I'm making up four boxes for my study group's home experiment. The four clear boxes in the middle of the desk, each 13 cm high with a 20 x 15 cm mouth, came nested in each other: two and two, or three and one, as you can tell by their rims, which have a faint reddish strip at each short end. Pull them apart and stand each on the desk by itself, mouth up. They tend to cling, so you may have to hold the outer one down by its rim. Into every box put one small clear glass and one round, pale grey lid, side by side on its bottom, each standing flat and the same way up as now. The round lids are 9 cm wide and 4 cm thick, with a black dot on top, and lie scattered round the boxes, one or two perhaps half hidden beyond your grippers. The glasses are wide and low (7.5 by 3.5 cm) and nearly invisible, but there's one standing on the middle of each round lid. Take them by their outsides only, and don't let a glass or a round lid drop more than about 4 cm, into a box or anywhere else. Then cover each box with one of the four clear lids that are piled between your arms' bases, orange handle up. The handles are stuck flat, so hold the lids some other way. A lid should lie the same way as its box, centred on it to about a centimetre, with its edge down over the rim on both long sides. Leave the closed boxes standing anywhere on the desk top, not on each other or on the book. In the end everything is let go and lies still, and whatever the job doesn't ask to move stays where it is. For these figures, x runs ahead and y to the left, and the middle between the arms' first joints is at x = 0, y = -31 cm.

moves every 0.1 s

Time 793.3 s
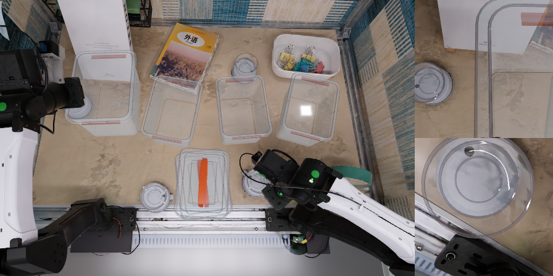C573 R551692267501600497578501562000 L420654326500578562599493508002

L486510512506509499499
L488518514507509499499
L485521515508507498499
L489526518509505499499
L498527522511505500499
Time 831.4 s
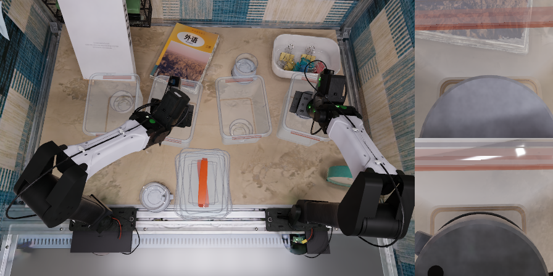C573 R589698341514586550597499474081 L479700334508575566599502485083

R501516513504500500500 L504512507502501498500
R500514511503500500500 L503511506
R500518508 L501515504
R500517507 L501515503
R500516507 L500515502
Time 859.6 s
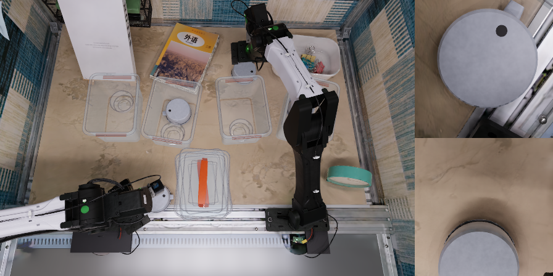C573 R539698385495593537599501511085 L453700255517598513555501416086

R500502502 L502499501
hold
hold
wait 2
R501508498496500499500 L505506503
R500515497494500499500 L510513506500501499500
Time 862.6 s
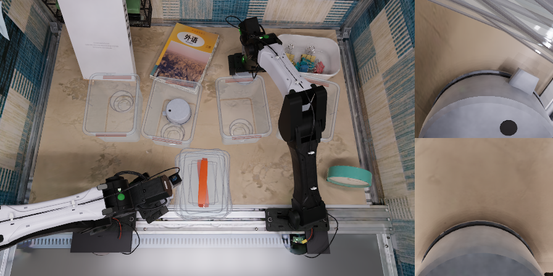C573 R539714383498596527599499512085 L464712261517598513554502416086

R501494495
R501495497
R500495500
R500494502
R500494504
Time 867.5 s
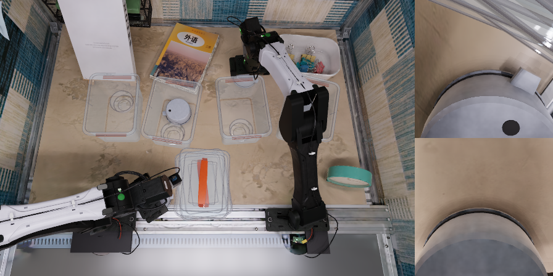C573 R540713378498598520599500511083 L464712261517598513554502416082

R500500501500500500505 L500500500500500500495
L500500500500500500505
R500494502 L498493500
R500488501502500500500 L497487499
R500476501503500500500 L497472500
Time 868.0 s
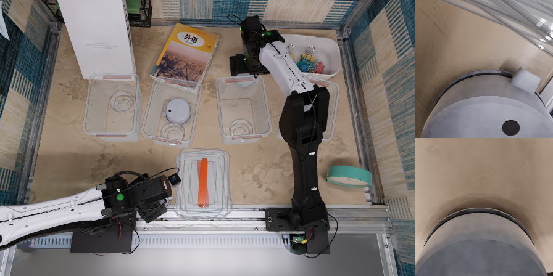C573 R540712378498598520599500511083 L462711261516598513554502416082

R501466499504500500500 L498458501
R499445499507500501500 L491447512501496499500
R498429500510500501500 L478446520500492501500
R497418501513500502500 L464450529499487503500
R497417501515500502500 L459454532498486505500
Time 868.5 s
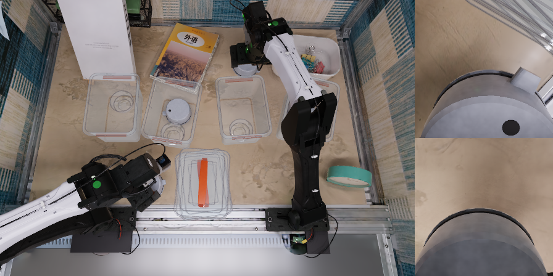C573 R537692379495596529599502512083 L458693270516597518567502426082

R497424494514501501500 L464457531497484504500
R497431489513502500500 L471458529497484503500
R497447480510502499500 L478463527496486501500
R497459475508503499500 L481468527496486501500
R500473477505503499500 L486474521497489500500
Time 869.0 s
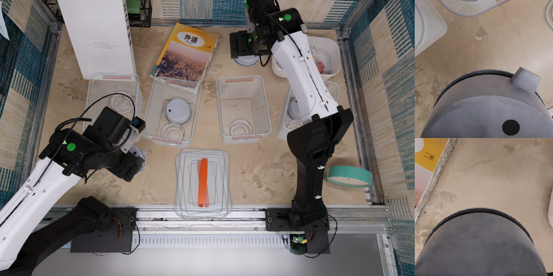C573 R534669372493591541599501514083 L447679285507598518586503448082

R501484478505504499500 L487477522498489499500
R501493479504504499500 L485477526499488499500
R502498479504504499500 L485480527499487499500
R499494478506504500500 L485485531500487499500
R499492477507504501500 L485491533500486499500
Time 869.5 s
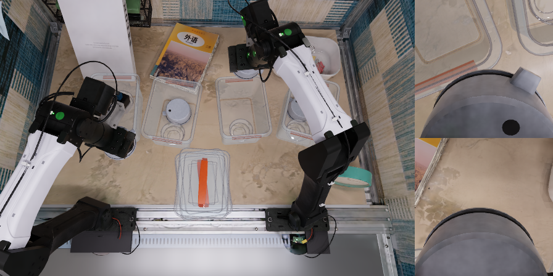C573 R533668359495591540599500513083 L441674297503599517594502466082

R499492479507504501500 L486493531501486499500
R499494476507504502500 L486493533500486499500
R498497473508505501500 L486490536499485499500
R499500471507505501500 L486489536499485499500
R499503481506504501500 L487487532496486500500
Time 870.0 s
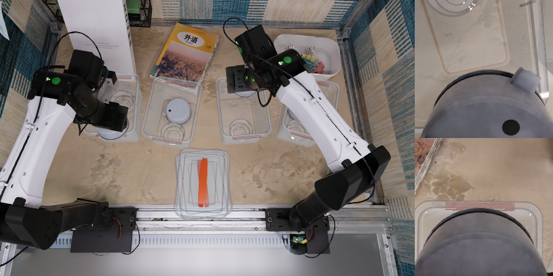C573 R531667344495591542599500513083 L436673311500599513599502485082

R500505492506504501500 L489486524494488500500
R502509500505504500500 L490484520494489500500
R502512501505504500500 L491486514494491500500
R501508502505503500500 L492489506494493501500
R501502504505503501500 L494494503494495501500
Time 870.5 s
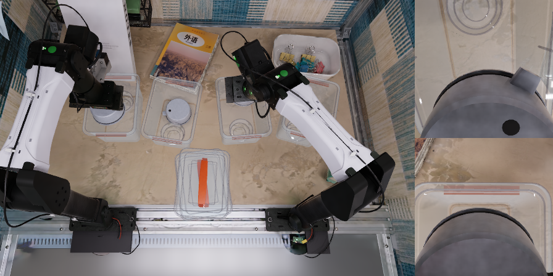C573 R531672340495590542599500512083 L433670320499600508600502496082

R501497506506503501500 L495497502495496500500
R502496506505503501500 L494500503495496500500
R502497505505502500500 L494500504496496500500
R502498505504502500500 L495499505497496500500
R502499505504502500500 L496499505497496500500
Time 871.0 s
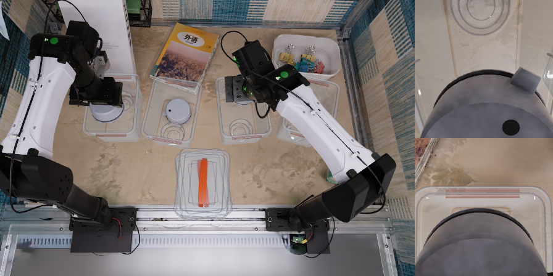C573 R531671341495589545599500511083 L432672323498600503600502500082

R502499504503502500500 L497497503498497500500
R502499503 L497496501
R501499502 L497495499
L498495499
L498495499
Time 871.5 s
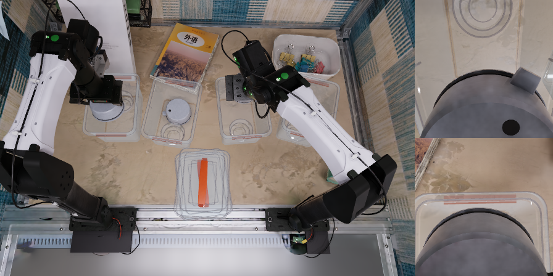C573 R531671342496588547600500510083 L432672324498600502600502502082

L498495499
L498496499
L499498498
hold
hold
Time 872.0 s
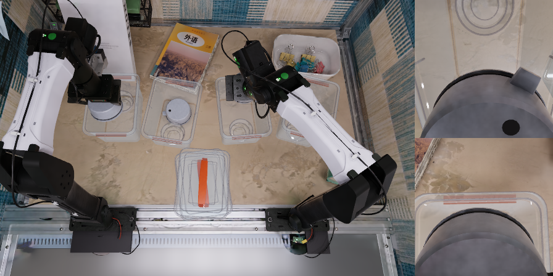C573 R531671342496588547600500510083 L431671323498600501600502502082

hold
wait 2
R500509501 L500510502
R499517503501500500500 L500519503501500500500
R498529506 L500533501
R497535510 L500542498
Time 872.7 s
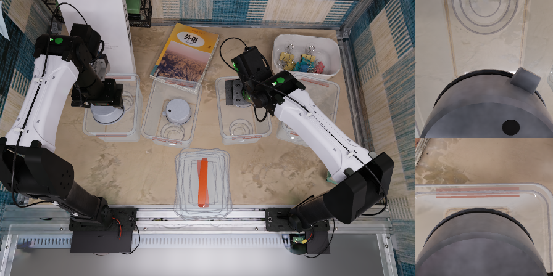C573 R532678341497589545600499510083 L431678322497600497600503502082

R496525512503500502500 L500531500504500500500
R496527513503500502500 L501528504507500500500
R495531513503500502500 L501526507509500500500
R496541510 L501533505508500500500
R497544509 L501535504507501500500
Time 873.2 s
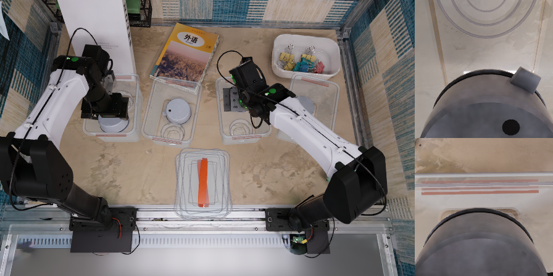C573 R531689341496588547600500510083 L431693320497600496600503503082

R496533510 L501523507507501500500
R496528510 L501518508506501500500
R496524509 L501516507506501500500
R497521507 L501514503504501500500
R498524506 L501516501
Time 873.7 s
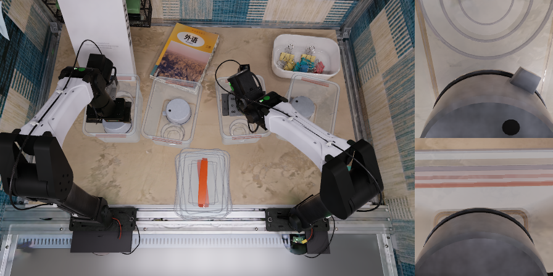C573 R531697342495587548600500510083 L431701321498600499600502503082

R499522506 L501515503
R499523505 L501517502
R500519504 L501514500
R500518504 L501513500
R500517504 L501512500
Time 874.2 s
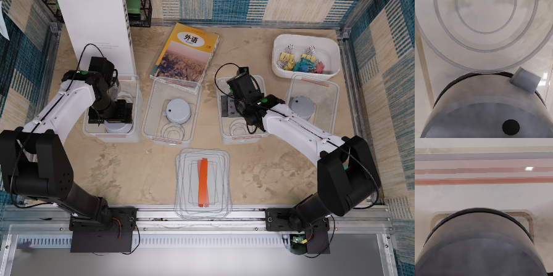C573 R530701343495587549600501509083 L431704322498600501600502503082

R500519503 L501514498
R500521502497499498500 L501515497
R501522501497499498500 L501515497
R501518502497499498500 L501511498
R501515502 L501508499
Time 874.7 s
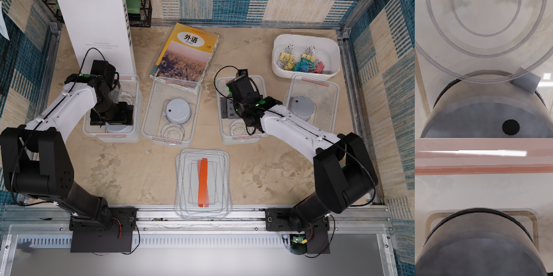C573 R530704343495587548600500509083 L431707322498600501600502503082

R501512502 L501506499
R500511502 L501506498
R500511502 L501506497
R501511502 L501506497
R501509502 L501505497
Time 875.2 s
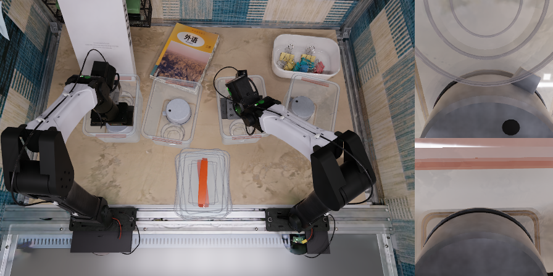C573 R531707343496588547600499510083 L431708321498600501600502503082

R500505501 L501502499
R498501501
R498499501
R498499500
hold
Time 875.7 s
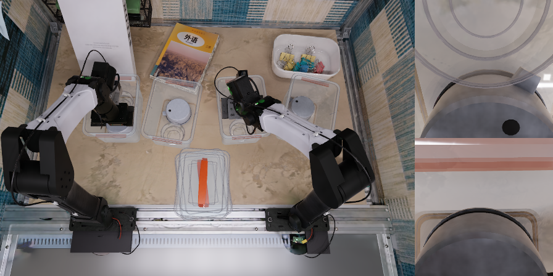C573 R531707343496588547600499510083 L431709321498600502600502503082

hold
hold
R499499500500500500514 L500500499499500500514
R499500500500500500505 L500500499499500500505
hold
hold
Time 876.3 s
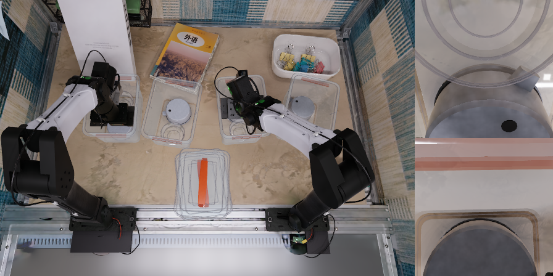C573 R531707343496588547600499510087 L431709321498600502600502503087

hold
hold
R500490500 L500489498
R501480499 L500478497499500500500
R501470498 L500467498
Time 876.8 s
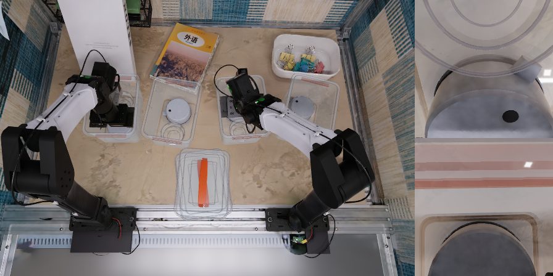C573 R531705344496588547600500510087 L431707320498600498600502503087

R503464495499500499500 L500458501
R505450493 L500448500501500500500
R505440491 L499440498
R506431487 L499430499
R508429482 L499425498
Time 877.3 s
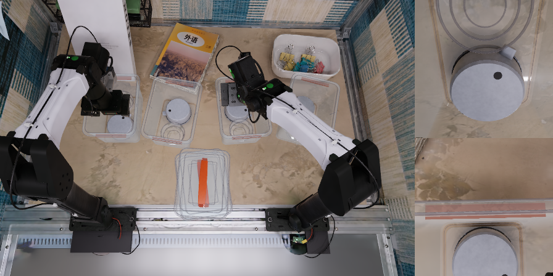C573 R530685346494587549600501510087 L431688324498600500600502503087

R508442471496499495500 L495430495501498500500
R509456462495499492500 L492440491501496500500
R508479450494497487500 L484465478500492501500
R508493444494496484500 L477480472502488501500
R509498446496495483500 L475488470505486501500
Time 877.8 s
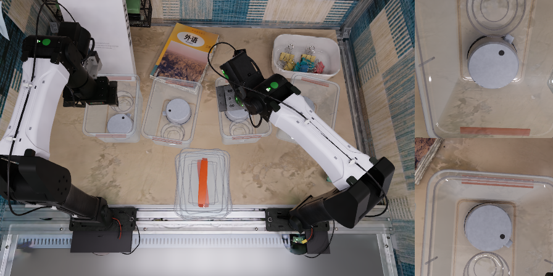C573 R525671334498589546598493518087 L427672321498600503600502510087

R511501448498494483500 L473489468508484501500
R513504449500493482500 L471490470511483502500
R513504454501494483500 L472492475512484502500
R512503456503493484500 L471493477512483504500
R512502458504492484500 L470494477513483504500
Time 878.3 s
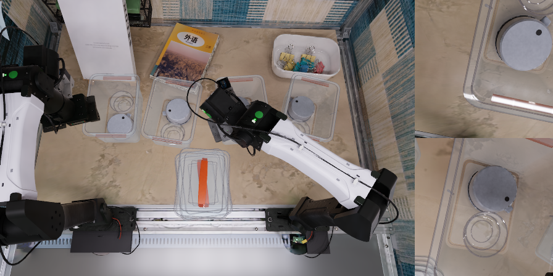C573 R522673315506589546592477533087 L417670308495599510595501530087

R513501464504493486500 L472495480511484505500
R513500466505492486500 L470495478512484505500
R513500467506491487500 L469495478512484506500
R513500470506491487500 L471497479511485506500
R513500471507490488500 L471495478511485507500
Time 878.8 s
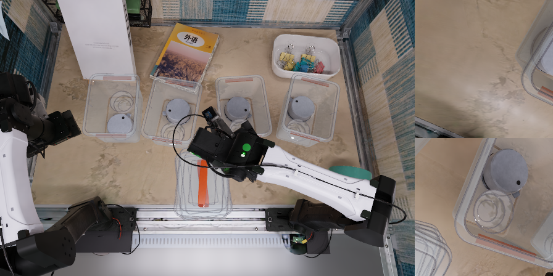C573 R518674301509586551581464547087 L406670296488598518586501551087

R513500472509490488500 L469495477511485508500
R514500475508491489500 L471496479510487507500
R513500476509490489500 L470496478509487508500
R513499478510489490500 L469496477509488509500
R513499480510490490500 L471496480509489509500
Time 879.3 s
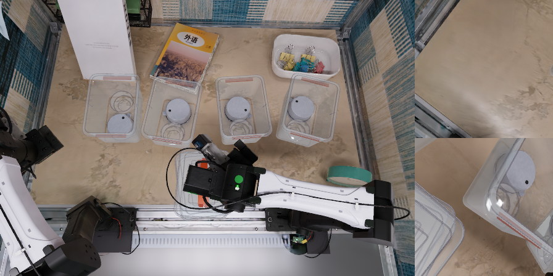C573 R516676289507581559567453558087 L395670285477595521572502570087

R512499478511488491500 L471495479509489509500
R511499476512486491500 L471495479509489509500
R510500472514483491500 L478496487507493508500
R510499472515482491500 L487495497506498506500
R509498473515482492500 L494494506505503505500
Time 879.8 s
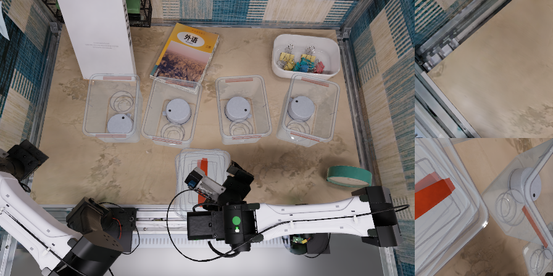C573 R513678275497574567546441566087 L387670277469593521561502580087

R509497475516482494500 L495495507505503505500
R508497475516481495500 L496495506504502505500
R508497476516481496500 L496495506504502504500
R506497476517481497500 L496495505504501503500
R505497477517481498500 L497497503503501502500
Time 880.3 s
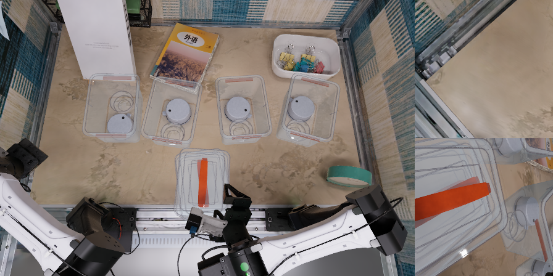C573 R511679258478565573523431568087 L387669278467591525562501578087

R503498477519481499500 L498498502
R501500477520481499500
R499503479522482500500
R497504481522483501500
R495509488524486503500
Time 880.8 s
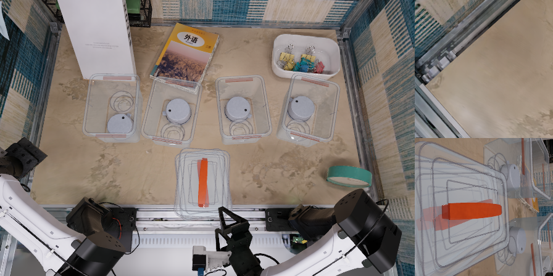C573 R509682245459551576504418557087 L386669279466590526563501578087

R494511494524488504500
R496507500520492504500
R497505505515495504500
R498502507511497504500
R501504509510498502500
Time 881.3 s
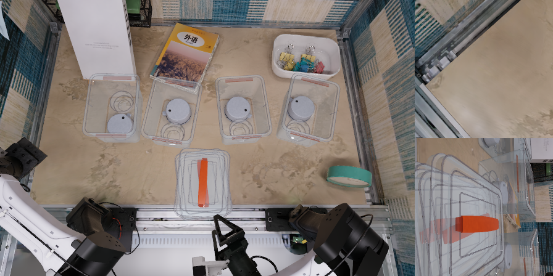C573 R507688242452538579501410544087 L386669278466590526563501578087

R502505510510498501500
R503505510509499501500
R503504510509499500500
R503504510509499500500
R503503511509499500500
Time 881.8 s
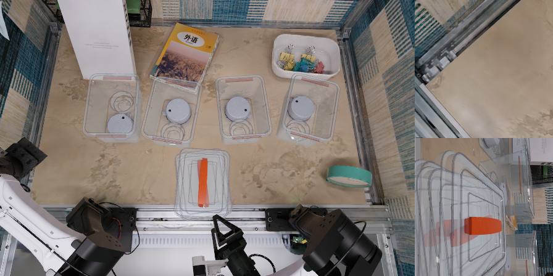C573 R506692243451534580501408540087 L386669278466590526563501578087

R503500511508499500500
R503498510507499500500
R503496509506499500500
R504495509507499499500
R505495509507499498500
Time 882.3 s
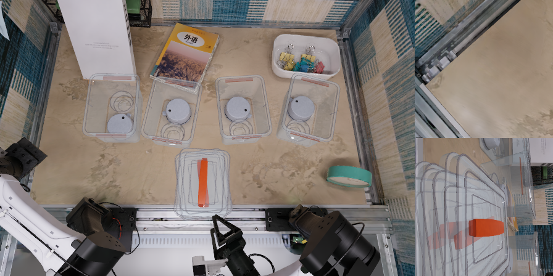C573 R506693243450533580502408539087 L386669278466590526563501578087

R505494510507499498500
R505495509507500498500
R503495506505500498500
R502496503503500499500
R501498501
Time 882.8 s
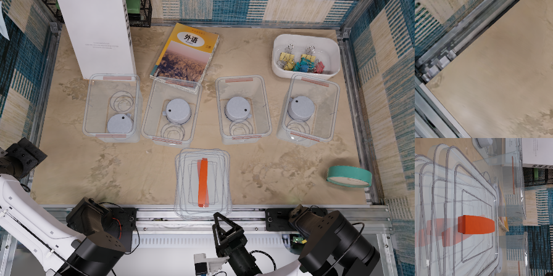C573 R507692245451529582500406533087 L386669278466590526563501578087

hold
hold
hold
hold
R499504502
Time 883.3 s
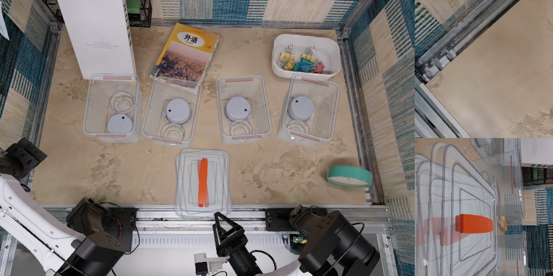C573 R507691245451529582500406533087 L386669278466590526563501578087

R499506504
R499508507
R499508507
R498505504
R496501503498498503500
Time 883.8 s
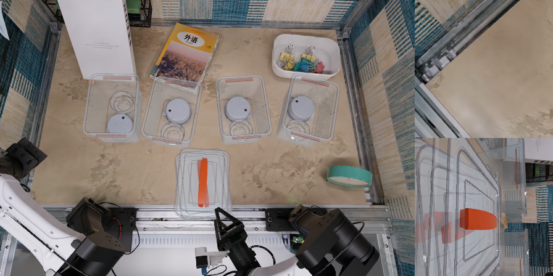C573 R508694249452529583499405532087 L386669278466590526563501578087

R496499504498498503500
R497498503498499503500
R497498504
R497498504
R498498504
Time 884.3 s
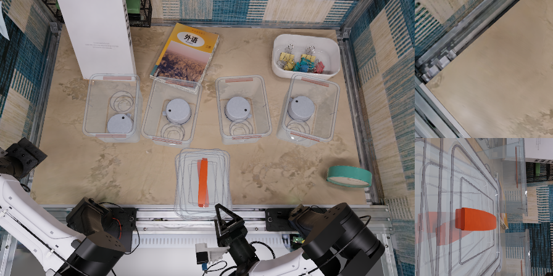C573 R508694251452529583499406533087 L386669278466590526563501578087

R497498501
R496498499
R497499499
R497499499
R498498499
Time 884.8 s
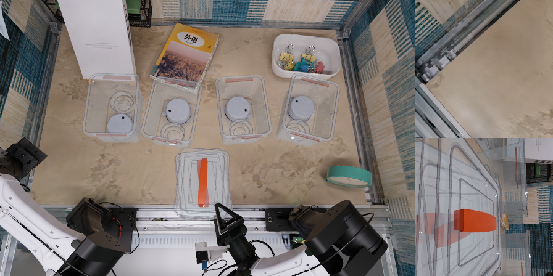C573 R508694251451529582499406533087 L386669278466590526563501578087

R498498499
R499499499
hold
hold
hold
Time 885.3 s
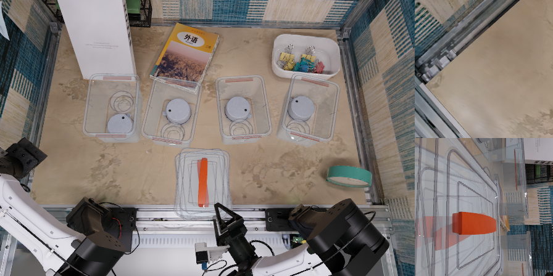C573 R507694251451529582501406534087 L386669278466590526563501578087

hold
R500500500500500500460
R500500500500500500460
R500500500500500500460
R500500500500500500460
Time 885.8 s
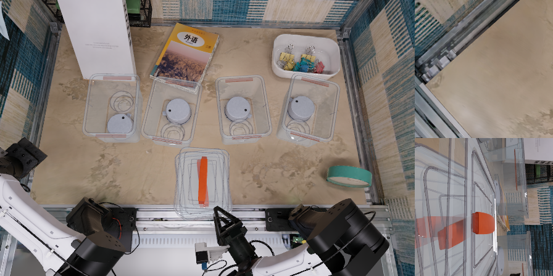C573 R507694251451529582501406534029 L386669278466590526563501578087

R500500500500500500460
R500500500500500500481
R500500500500500500489
R500500500500500500489
R500500500500500500489
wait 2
R501491498
R501482497501500499490
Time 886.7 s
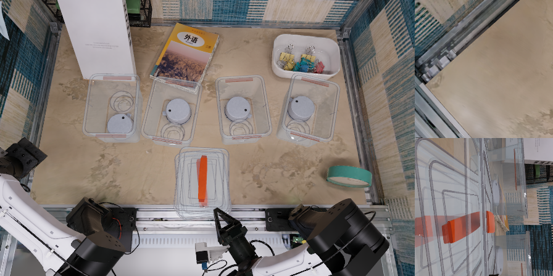C573 R508694251451529582500406533011 L386669278466590526563501578087

R501470495
R500463492
R500458488
R502458487
R496452480505498497490
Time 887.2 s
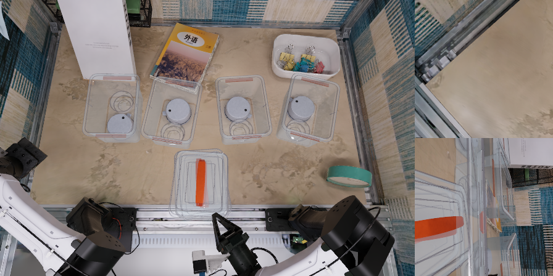C573 R506680247450528582503406534010 L386669278466590526563501578087

R490447474508496497490
R482453480511495497490
R478461490514495497490
R480473504514496497490
R479479509513497497490
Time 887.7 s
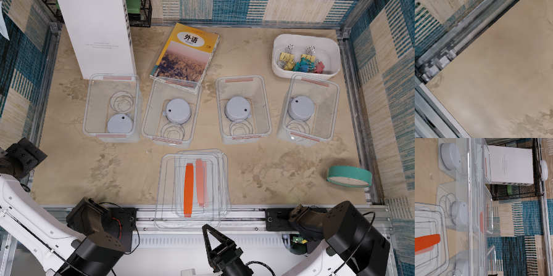C573 R499666242447523581501404528010 L386669278466590526563501578087

R481483511509497499490
R483484510507497501490
R484486508506497501490
R483488506506498502490
R482489506505498502490
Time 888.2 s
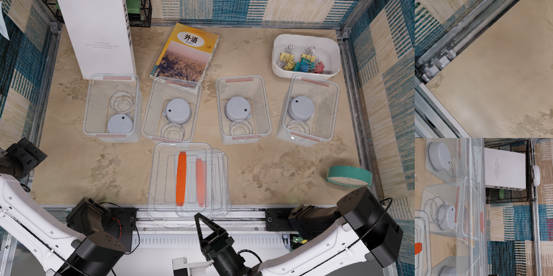C573 R494664248446520582498403522010 L386669278466590526563501578087

R483489507504499503490
R483487509503499504490
R482486510502499505490
R481486512502498505490
R478486512501498505490
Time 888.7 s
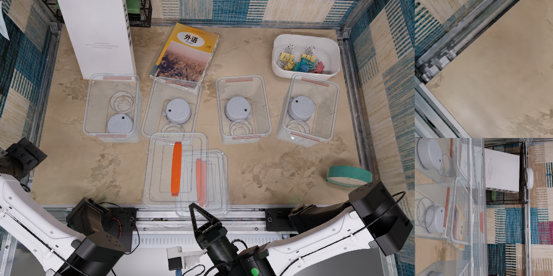C573 R491664254447516583496401516010 L386669278466590526563501578087

R472486516501496506490
R467486520501495506490
R463487524501494507490
R459487524501493507490
R456489523502491507490
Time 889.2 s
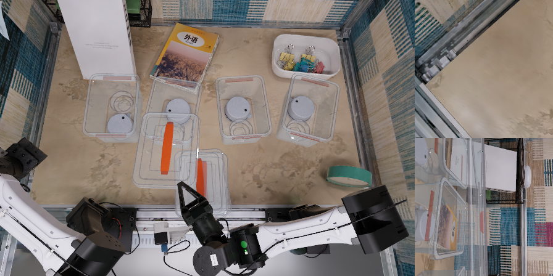C573 R483664268450513585496401513010 L386669278466590526563501578087

R466490511501491506490
R465489511501491507490
R463488514501491508490
R457489522501492508490
R464486517501493509490
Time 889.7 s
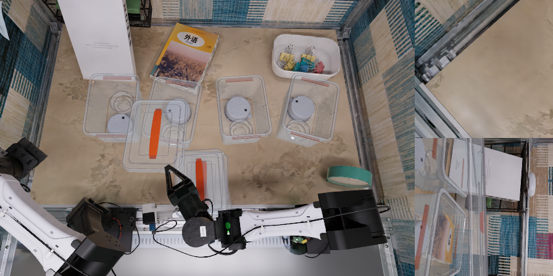C573 R475668279449513585491401510010 L386669278466590526563501578087

R462481515501492510490
R459479515502492511490
R453481521503492510490
R462482516502493510490
R461483515503493509490
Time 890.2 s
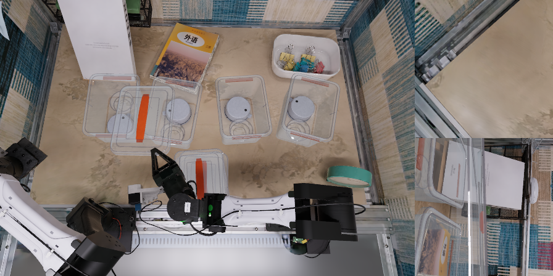C573 R466669290449512585491401509010 L386669278466590526563501578087

R458481515503494510490
R450481518504493510490
R460482512503493510490
R460483512503494509490
R460483511504495509490
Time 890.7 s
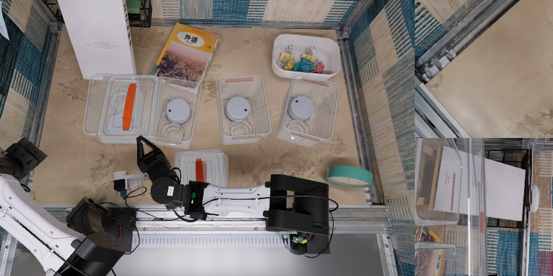C573 R454669298449510586491401506010 L386669278466590526563501578087

R455482511504495509490
R460485509504494509490
R471485505503494508490
R476488504503495508490
R478489503503495508490
